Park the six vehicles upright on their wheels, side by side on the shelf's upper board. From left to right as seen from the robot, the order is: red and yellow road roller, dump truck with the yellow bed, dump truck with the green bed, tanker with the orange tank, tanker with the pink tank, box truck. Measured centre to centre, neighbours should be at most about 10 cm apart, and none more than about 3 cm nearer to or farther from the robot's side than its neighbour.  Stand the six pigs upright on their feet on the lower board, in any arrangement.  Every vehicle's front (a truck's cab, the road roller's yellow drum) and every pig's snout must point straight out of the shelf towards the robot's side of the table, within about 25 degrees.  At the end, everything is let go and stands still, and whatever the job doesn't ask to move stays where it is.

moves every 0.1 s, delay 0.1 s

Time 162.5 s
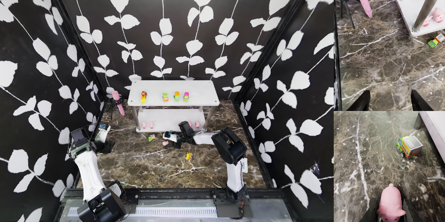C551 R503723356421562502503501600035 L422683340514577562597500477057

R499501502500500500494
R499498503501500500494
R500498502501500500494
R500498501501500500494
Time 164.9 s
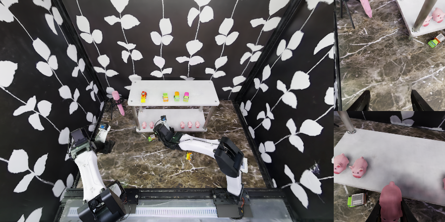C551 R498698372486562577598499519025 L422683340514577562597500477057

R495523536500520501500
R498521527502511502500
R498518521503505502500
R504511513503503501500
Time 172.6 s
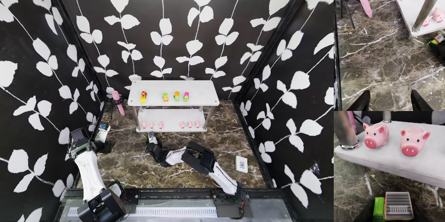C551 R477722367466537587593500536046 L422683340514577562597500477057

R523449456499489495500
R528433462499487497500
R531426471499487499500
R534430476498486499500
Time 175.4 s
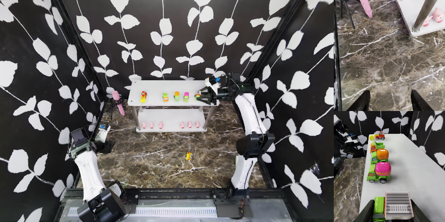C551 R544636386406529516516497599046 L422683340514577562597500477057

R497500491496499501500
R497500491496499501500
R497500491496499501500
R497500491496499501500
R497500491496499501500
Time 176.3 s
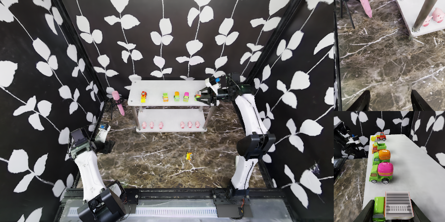C551 R544636385405528515515499599046 L422683340514577562597500477057

hold
hold
hold
hold
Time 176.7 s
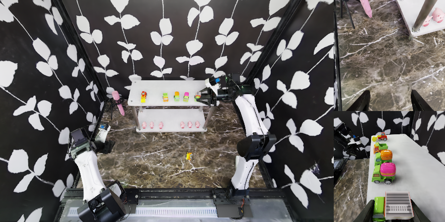C551 R544636384405528514515501599046 L422683340514577562597500477057

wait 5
R500500501500500500532
R500499501500500500532
R500498501500500500519
R501496501
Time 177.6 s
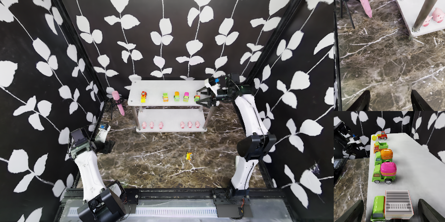C551 R543636384405529514515501599077 L422683340514577562597500477057

R501491498497499501500
R501487496493499500500
R504482497495502499500
R506482498496505497500
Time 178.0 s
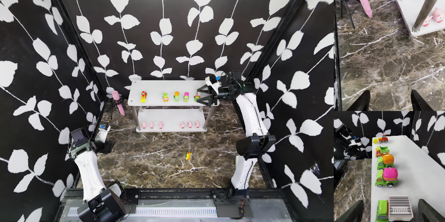C551 R543631383405529514515501599078 L422683340514577562597500477057

R516489494497513493500
R524491492498520490500
R534500470492527484500
R542495451490532479500
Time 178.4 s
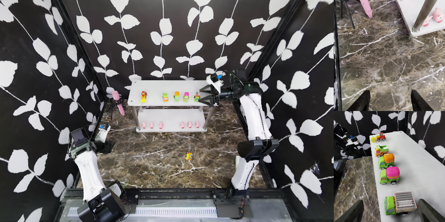C551 R546630378410538522526507596078 L422683340514577562597500477057

R539499443491530476500
R534508443490527475500
R523530456488521475500
R513547468487517474500
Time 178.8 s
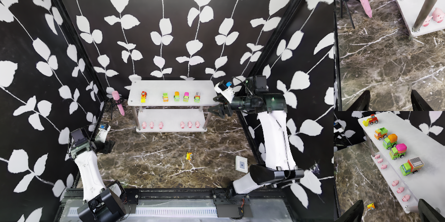C551 R556625361427555541550502587078 L422683340514577562597500477057

R498561482489510475496
R488565490492505476500
R480569497493500477494
R475571503494497478500
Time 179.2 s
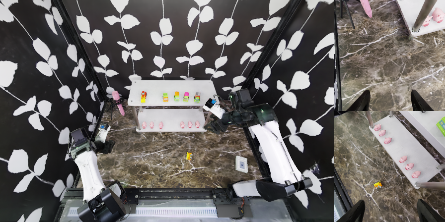C551 R554643347447578534556502583074 L422683340514577562597500477057

R474572504494495478500
R472574504494493477500
R474576502493492475495
R476576499492491473495
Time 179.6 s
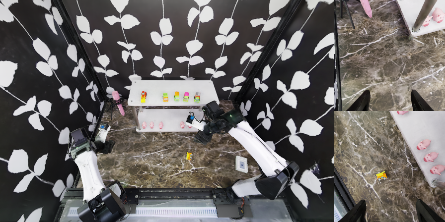C551 R543671341469594516545500589070 L422683340514577562597500477057

R486571495490491469500
R494565492489491465500
R504555491489493463500
R510543492490494463500
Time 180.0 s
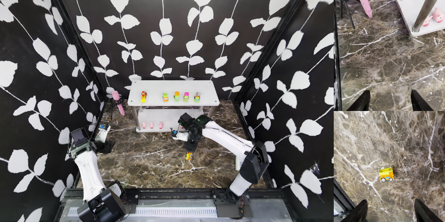C551 R536695337499600501533500594067 L422683340514577562597500477057

R510533497493495471500
R510529500494496477500
R508520500496498488500
R504513500497499496500
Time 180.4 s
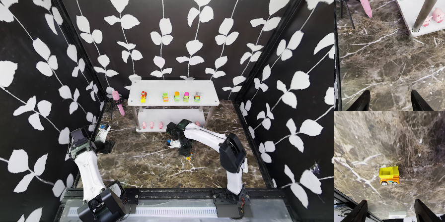C551 R537706335525597494527499596067 L422683340514577562597500477057

R502505500
R502504500
R502503500
R503503499
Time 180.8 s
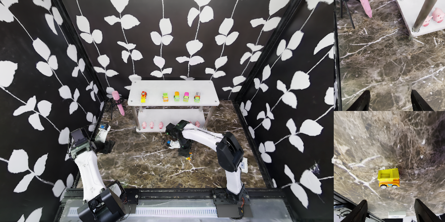C551 R537709335528596493527499596067 L422683340514577562597500477057

R503503499
R503503499
R502502499
R502502499
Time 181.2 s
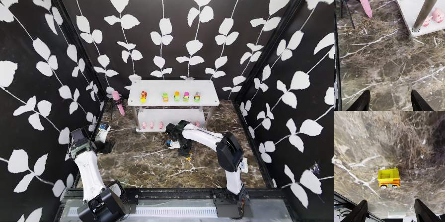C551 R537709335528596493527499596067 L422683340514577562597500477057

R501502499
R501502499
R501501499
hold
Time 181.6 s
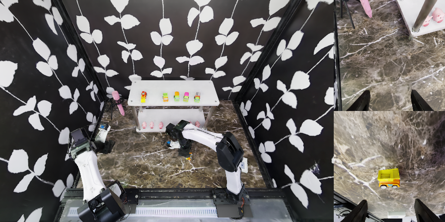C551 R537709335528596493526500597067 L422683340514577562597500477057

hold
hold
hold
hold
hold
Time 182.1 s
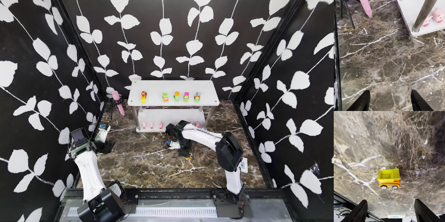C551 R537710335529595492526500597067 L422683340514577562597500477057

hold
hold
hold
R498514504502503503500
R496528507504506505500
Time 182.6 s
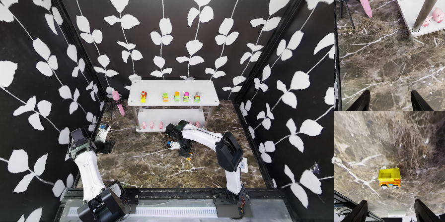C551 R538710335529595492526500597067 L422683340514577562597500477057

R500538506504505504500
R501539505503503504500
R501531504503501503500
R500523503503501503500
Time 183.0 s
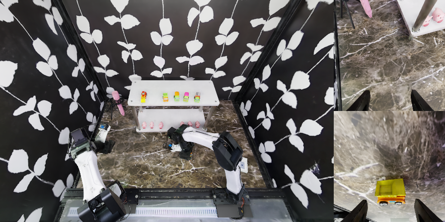C551 R540720334529595490528501596067 L422683340514577562597500477057

R500513502502501502500
R501506501501501501500
R500503502501501501495
R500503501501501501495
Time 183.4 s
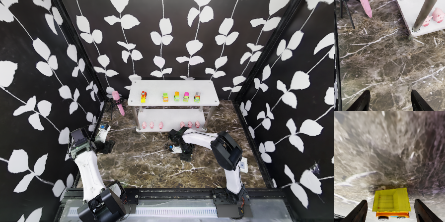C551 R541723334529595490529501596066 L422683340514577562597500477057

R500503501501501501494
R500503501501501501494
R499502502501501501494
R499502502501501501494
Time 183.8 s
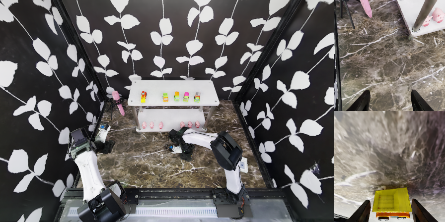C551 R541723333529595490529501596058 L422683340514577562597500477057

R499502502501501501494
R499502501501500501494
R499501501500500500494
R499500500500500500494
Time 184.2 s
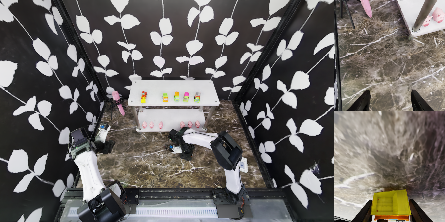C551 R541724334529595491529501596049 L422683340514577562597500477057

R499499501500500500494
R499499501500500500494
R499499501500500500494
R499499501500500500494
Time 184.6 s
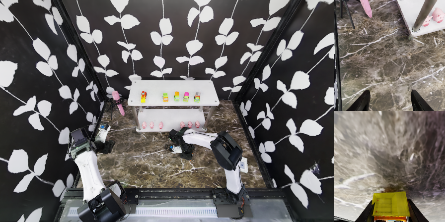C551 R541724334529595491529501596043 L422683340514577562597500477057

R499499501500500500495
R499499501500500500507
R493487498500496505500
R487476495500492509500
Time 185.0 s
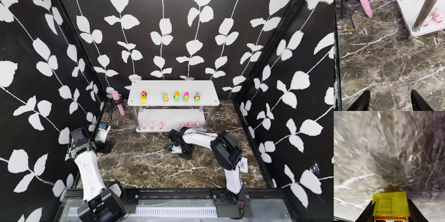C551 R541724334528595491529501596043 L422683340514577562597500477057

R466470496504483523500
R447466498509475536500
R436465494510468546500
R434469488509464550500
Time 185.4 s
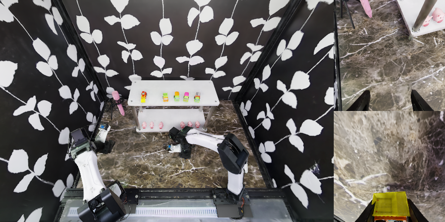C551 R535719334515599494520503598043 L422683340514577562597500477057

R438473484505462550500
R441474481503461551500
R448477476498460550500
R454480472495460550500
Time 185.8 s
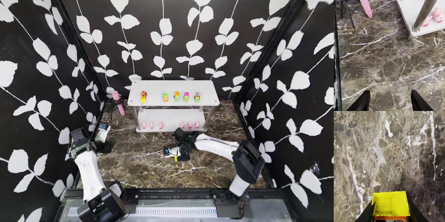C551 R521714328473596493486503599043 L422683340514577562597500477057

R464483467492461549500
R471486462489462549500
R481492457484464545500
R489495454479466541500
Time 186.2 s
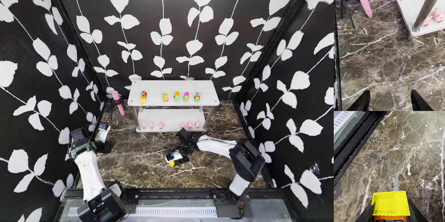C551 R512712319443576469453501588043 L422683340514577562597500477057

R492500458480472534500
R494503463482477527500
R492509478490486518500
R491515490497493511500
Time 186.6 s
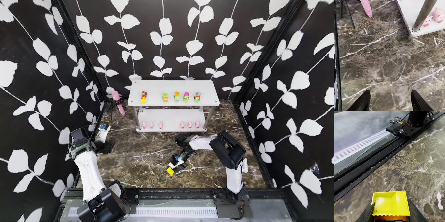C551 R510719308439547436429502570043 L422683340514577562597500477057

R494510493499498505500
R496506494500499502500
R500505494
R502505494
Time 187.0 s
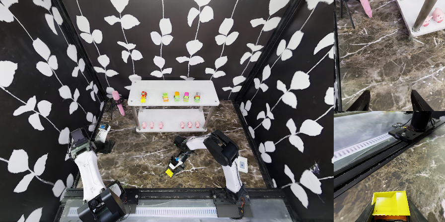C551 R508721307438541434427499568043 L422683340514577562597500477057

R502505493
R502505493
R502505493
R502505493
R503505493
R503505495
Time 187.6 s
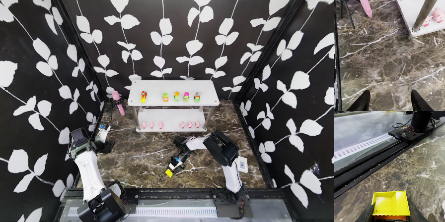C551 R508721307438541433427499568043 L422683340514577562597500477057

R503505497
R502505499
R502504500
R502504500
R502504500
R502503500
R502503500
R502503500
R502503500
R501503500
R501503500
R501503500
R501503500
R501503500
R501503500
R501502500
R501502500
R501502500
R501502500
R501502500
R501502500
R501501500501500499533 L521504494501514499500
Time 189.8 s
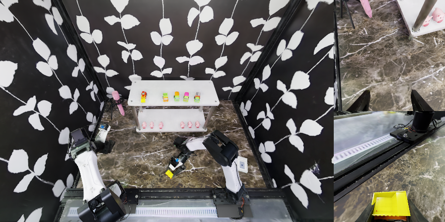C551 R508722305438540433427500568043 L422683340514577562597500477057

R501499500501500499533 L541507489502527498500
R498491500499500503520 L560511483503540497500
R496487502499501504500 L570514479503547496500
R506476505498499503500 L570514479504548496496
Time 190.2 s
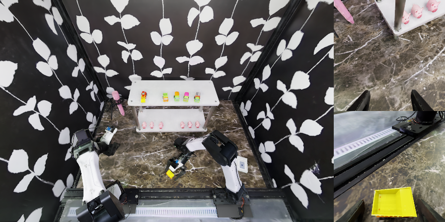C551 R510725305440544433426503567075 L432685339529576558589501454057

R516465507497498502500 L568513479504548495500
R521462515498503500500 L565512480505547495495
R521459523498509501500 L563511481505546494500
R524458536504520503500 L561510480506545493500
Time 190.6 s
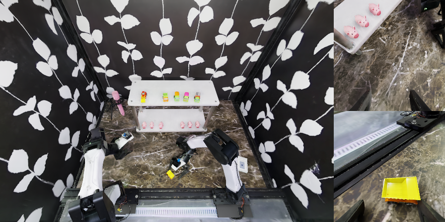C551 R516724307445548432426509566076 L453689334556573539555502417053

R528458546509529503500 L559508480505545492500
R538458546509536502500 L557509478504545491500
R540459547509538501500 L556508477503544491500
R544460541506539500500 L554506476502544491500
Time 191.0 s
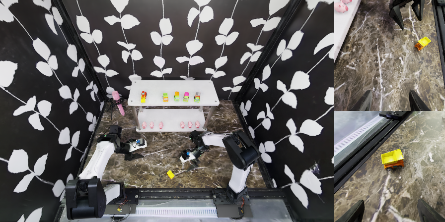C551 R528718316435557449444509582076 L470693329570570513516502401052

R546461537503539499500 L553504476502543491500
R547462531501539499500 L551507473500542492500
R548462528500540498500 L549510468498541494500
R549462523500540499500 L544511468497538496500
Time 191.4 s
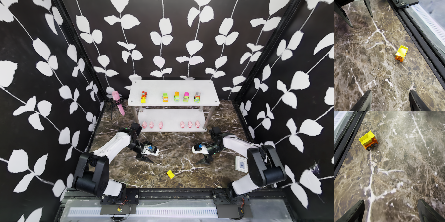C551 R548710329427567487489508599076 L490699321571566474463504407052

R550462521500541499500 L540511470496535498500
R551461520501541500500 L535512477497527498500
R551461519501541500500 L530514483499520498500
R552461516502541501500 L515511486496509500500
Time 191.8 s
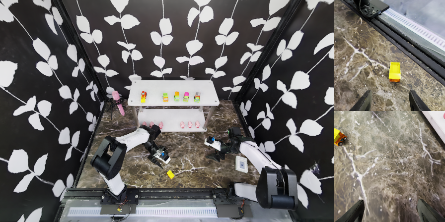C551 R568703336436575518534507594076 L504704314558564450432505427052

R553460515503541501500 L504508490495502502500
R555457515504542500500 L498503494495499502500
R557455515506542499500 L497502494494499502500
R555455514507539499500 L496502493494499502500
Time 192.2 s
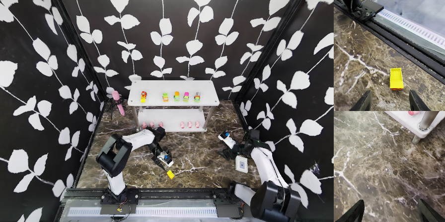C551 R585699337453580537569507572076 L507706312555564447427506432052

R554457513507537499500 L496502493494499502500
R544460513508530500500 L496502493494499502500
R536462513510524500500 L496502493494499503500
R520466513512513501500 L496502493494499502500
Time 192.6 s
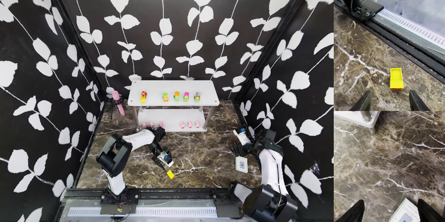C551 R604693339477584550593504537076 L507706312555564447427506432052

R508468514514504501500 L497500494494499502500
R500470515514499501500 L497499495496499502500
R498471515514497501500 L498498497
R497471515514497501500 L499498499
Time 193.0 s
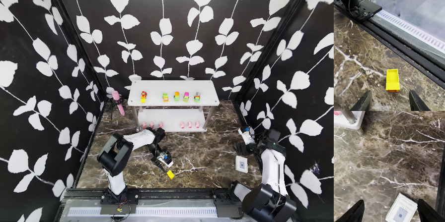C551 R610691339484584551597503525076 L507707311554563445427502431052

R497471514514497501500
R497471514514497501500
R497471514514497501500
R496473513514497501500
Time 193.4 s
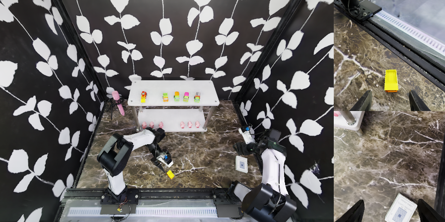C551 R610690340485584552597502525076 L506707310554563444428500431052

R494479510511497502500
R493487508508497503500
R494493506505497503500
R496497503503498502500
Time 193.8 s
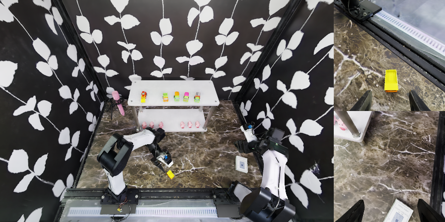C551 R610684342484579560596500527076 L506707310554563444428500431052

R498499501
hold
hold
R500502499
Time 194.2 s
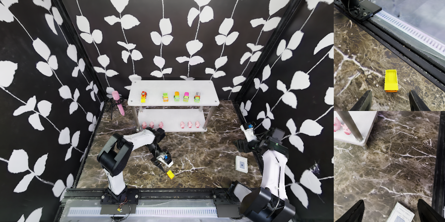C551 R609684343481577561596501528076 L506707310554563444428500431052

R501502499
R501502499
R500502499
R500502499
R500502499
R500502499
R500502499 L508515499501500498500
R500502499 L515529498502500497500
